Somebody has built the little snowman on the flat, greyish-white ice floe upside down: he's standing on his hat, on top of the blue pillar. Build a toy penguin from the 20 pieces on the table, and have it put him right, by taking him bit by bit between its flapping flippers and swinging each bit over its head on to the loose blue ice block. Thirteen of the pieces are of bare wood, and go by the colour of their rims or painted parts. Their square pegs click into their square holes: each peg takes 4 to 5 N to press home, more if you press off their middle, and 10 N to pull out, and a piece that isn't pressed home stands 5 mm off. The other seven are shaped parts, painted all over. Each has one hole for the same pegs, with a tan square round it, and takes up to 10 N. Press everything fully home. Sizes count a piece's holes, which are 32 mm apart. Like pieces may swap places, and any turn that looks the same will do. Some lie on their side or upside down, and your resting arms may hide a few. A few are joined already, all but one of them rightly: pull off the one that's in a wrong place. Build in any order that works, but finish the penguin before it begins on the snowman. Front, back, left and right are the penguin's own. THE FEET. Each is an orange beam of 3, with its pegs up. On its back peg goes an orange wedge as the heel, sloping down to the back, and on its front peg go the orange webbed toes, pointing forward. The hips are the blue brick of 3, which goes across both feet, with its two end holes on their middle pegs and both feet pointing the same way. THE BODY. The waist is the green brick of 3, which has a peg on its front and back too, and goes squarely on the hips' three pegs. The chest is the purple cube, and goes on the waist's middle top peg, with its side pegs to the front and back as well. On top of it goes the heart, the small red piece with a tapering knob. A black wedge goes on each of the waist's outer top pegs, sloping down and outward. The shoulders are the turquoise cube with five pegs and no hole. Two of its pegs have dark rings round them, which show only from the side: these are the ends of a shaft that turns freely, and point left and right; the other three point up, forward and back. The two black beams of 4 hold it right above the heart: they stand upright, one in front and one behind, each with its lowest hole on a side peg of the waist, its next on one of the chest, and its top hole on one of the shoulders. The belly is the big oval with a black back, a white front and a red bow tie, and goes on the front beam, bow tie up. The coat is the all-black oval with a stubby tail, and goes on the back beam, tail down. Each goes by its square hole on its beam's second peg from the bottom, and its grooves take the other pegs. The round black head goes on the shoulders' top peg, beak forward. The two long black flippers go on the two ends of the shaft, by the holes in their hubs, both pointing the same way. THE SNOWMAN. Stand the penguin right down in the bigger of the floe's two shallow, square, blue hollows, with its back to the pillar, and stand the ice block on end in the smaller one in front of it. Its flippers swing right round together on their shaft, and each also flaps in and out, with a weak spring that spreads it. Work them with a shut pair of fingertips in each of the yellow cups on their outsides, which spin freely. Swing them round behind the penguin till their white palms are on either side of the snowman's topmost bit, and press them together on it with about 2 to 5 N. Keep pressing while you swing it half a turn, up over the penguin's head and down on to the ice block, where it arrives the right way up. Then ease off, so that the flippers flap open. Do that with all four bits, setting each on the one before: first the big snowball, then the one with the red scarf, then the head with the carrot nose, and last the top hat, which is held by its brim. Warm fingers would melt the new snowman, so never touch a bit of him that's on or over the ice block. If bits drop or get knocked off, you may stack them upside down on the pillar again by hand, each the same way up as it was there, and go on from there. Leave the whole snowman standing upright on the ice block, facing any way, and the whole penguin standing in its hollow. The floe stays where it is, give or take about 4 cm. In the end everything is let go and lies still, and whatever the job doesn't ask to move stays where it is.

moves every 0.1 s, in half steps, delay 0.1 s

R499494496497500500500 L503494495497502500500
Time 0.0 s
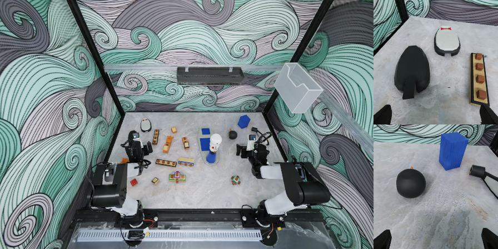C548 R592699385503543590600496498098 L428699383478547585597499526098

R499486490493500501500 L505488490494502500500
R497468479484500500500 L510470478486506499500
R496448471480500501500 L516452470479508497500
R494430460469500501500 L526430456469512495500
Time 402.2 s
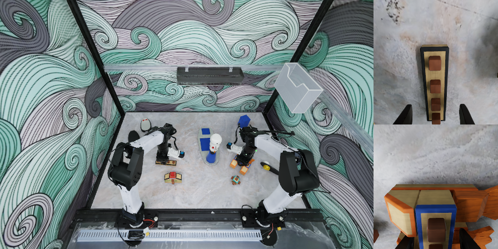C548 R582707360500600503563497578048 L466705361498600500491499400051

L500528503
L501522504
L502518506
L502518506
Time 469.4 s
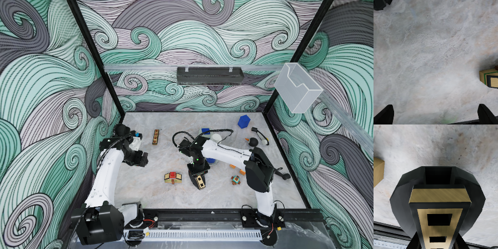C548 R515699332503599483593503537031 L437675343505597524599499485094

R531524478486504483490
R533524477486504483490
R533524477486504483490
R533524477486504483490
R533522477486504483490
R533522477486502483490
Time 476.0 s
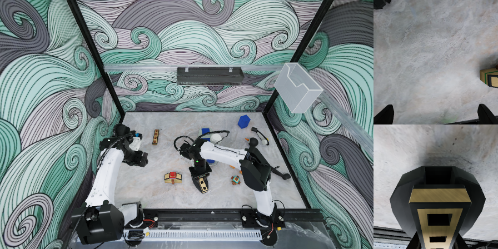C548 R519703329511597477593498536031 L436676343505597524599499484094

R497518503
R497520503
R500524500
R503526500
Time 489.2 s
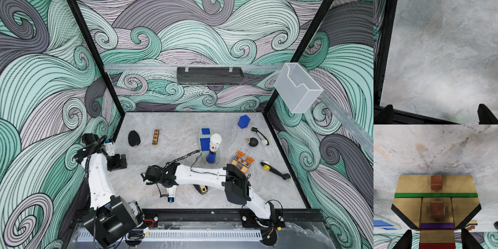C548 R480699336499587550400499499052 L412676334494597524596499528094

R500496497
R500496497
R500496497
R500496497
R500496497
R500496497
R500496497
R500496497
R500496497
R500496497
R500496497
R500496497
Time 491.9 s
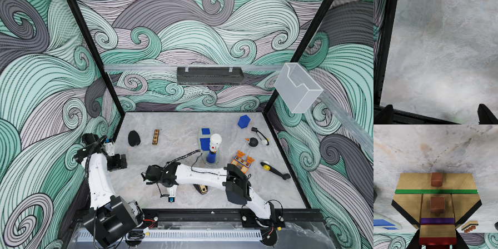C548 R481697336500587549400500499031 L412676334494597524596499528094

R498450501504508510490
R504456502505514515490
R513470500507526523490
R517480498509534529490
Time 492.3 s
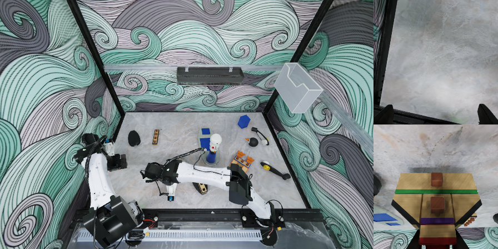C548 R482691336499587550400497502031 L412676334494597524596499528094

R515486503510542536490
R507486508513546542490
R501484507515546545490
R499482508516546547490
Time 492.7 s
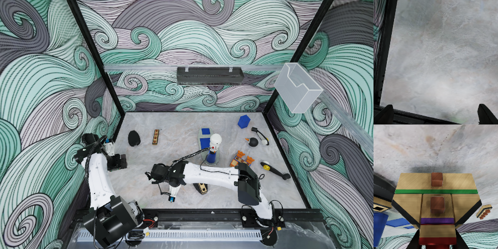C548 R488691335498586551403486520031 L412676334494597524596499528094

R498480507516546549490
R497480508516546549490
R497478508515548551490
R497478508515548551490
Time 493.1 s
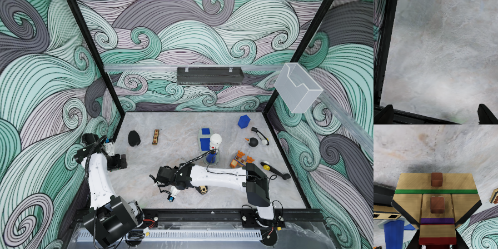C548 R493691334495584554413470539031 L412676334494597524596499528094

R497480508513546552490
R498480507515546554490
R497480508515546554490 L507502499500504500500
R494478508513546555490 L513504500503508500500
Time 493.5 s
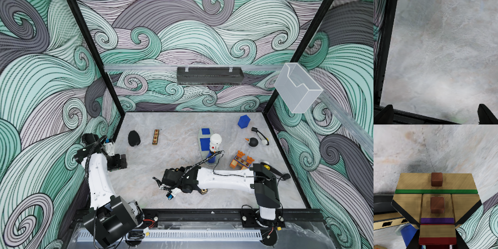C548 R496691333493582557427456553031 L412676334494597524596499528094

R494478508513546555490 L530510501507516499500
R494478508512546556490 L544516502511524498500
R497476508512546556490 L565524505517534496500
R495476510513546558490 L577528510523542496500
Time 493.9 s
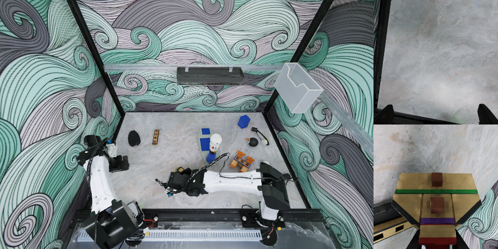C548 R500691332489578561451442565031 L416677334495596526597499522094

R495476510511544559490 L584530515524546495500
R495476510511544559490 L585528516527548495500
R495474510510544560490 L584526520527548495500
R492472509510544560490 L585526519529548494500
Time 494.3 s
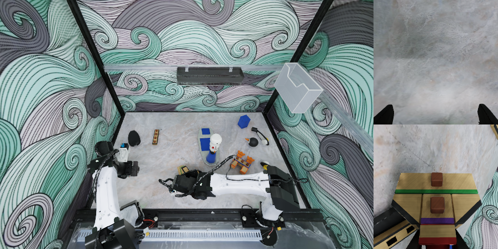C548 R504691331486575565477434572031 L428682333504593536600496500094

R492474509510544560490 L585526519528548492500
R495474510510544560490 L585524519529548491500
R495474510508544562490 L584524520528546489500
R495472510508544562490 L584522520528546489500
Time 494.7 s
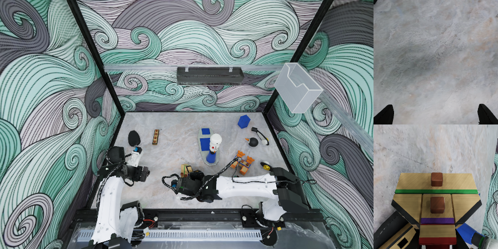C548 R508691331483572567504432573031 L440687334517589543597494476094

R495470510508542564490 L585522519528548489500
R495472510508542564490 L585520519529548488500
R498472510508542564490 L585520519529548488500
R495470510508542564490 L585518519529548485500
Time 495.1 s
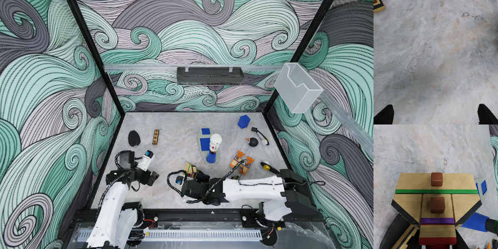C548 R512690330480569570531437571031 L452692335531584545588493453094

R495470510507542566490 L588516519529548485505
R495470510505542564490 L588514519531548484505
R496470511505542564490 L588512519531548484500
R498468510505542564490 L587514518530546482500
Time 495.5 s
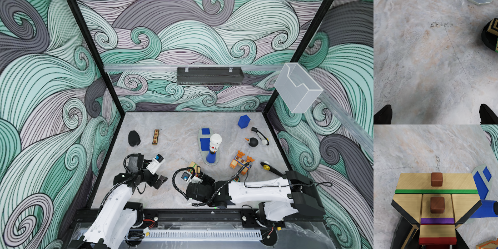C548 R515690329478565573556447564031 L464697335547577544574494433098

R501470510505540567490 L579508518528542484500
R501470510505540567490 L573504517528540484500
R501468510505540567490 L556496515527530485500
R498468510505540567490 L543494510522524486500
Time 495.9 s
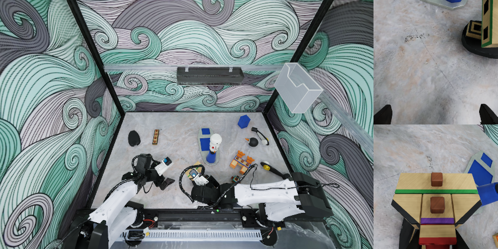C548 R518690328476562575576464555031 L474702337558572538559495419098

R498468510504538565490 L531488508518516490500
R499470508504538563490 L521490503512512492500
R495480510506530553490 L517494498509510495500
R491488511507524542490 L513496497506508495500
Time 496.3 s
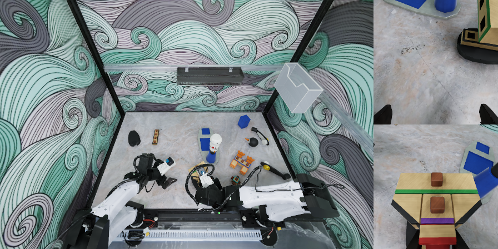C548 R521690328473558577589484543031 L477701338563567539555498416098

R489494512508518533490 L512498495506508495500
R485488513509516529490 L512498495506508495500
R482490513510512523490 L510500494505508496500
R482492513511512519490 L510500494505506496500
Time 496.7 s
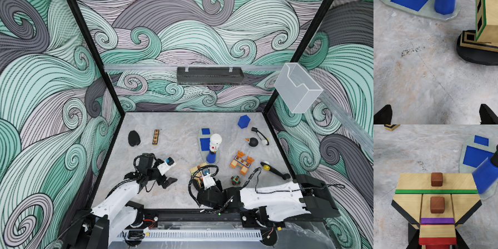C548 R522692328472557577592493538031 L477701339563567540554499416098

R484498512512510516490 L510502494503506495500
R486500512512510514490 L510502494503506495500
R486496512510508512490 L509502492502506496500
R485488510512508514490 L509502492502506496500
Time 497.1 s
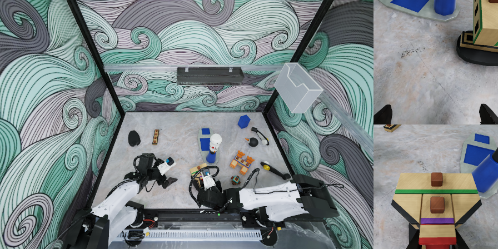C548 R522694328472556578593495537031 L477700339563566540554499416098

R485486510512508514490 L509502492502506496500
R486486512510508512490 L509502492502506496500
R486486512510508512490 L509502492502506496500
R486486512509508511490 L509502492502506496500
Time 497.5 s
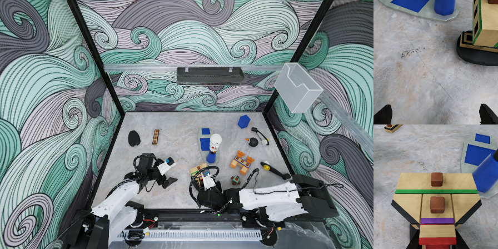C548 R521694328471556578593496537031 L478700339564566540554499416098

R488486510509508511490 L508502493503506497500
R488486510509508511490 L506500498
R488486510509508511490 L504498499
R488486510509508511490
